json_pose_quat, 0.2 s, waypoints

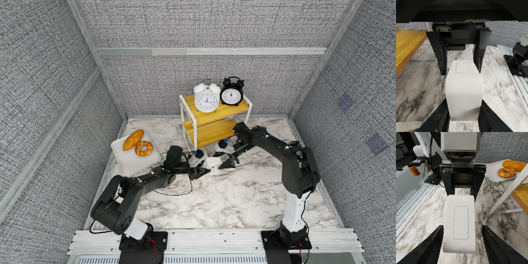R 302 -24 152, -30 82 -48, 95 29 -10, 66. L 282 28 136, 20 -92 -34, -96 -25 11, 41. Camera -120 72 880, 64 0 -77, -1 -100 0
{"right": {"position": [0.302, -0.024, 0.152], "rotation": [0.432, -0.534, -0.676, -0.268], "gripper": 0.066}, "left": {"position": [0.282, 0.028, 0.136], "rotation": [0.386, 0.664, -0.477, 0.427], "gripper": 0.041}}

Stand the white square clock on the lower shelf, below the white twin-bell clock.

{"right": {"position": [0.309, -0.060, 0.172], "rotation": [0.419, -0.583, -0.645, -0.264]}, "left": {"position": [0.280, 0.051, 0.148], "rotation": [0.395, 0.650, -0.463, 0.454], "gripper": 0.000}}
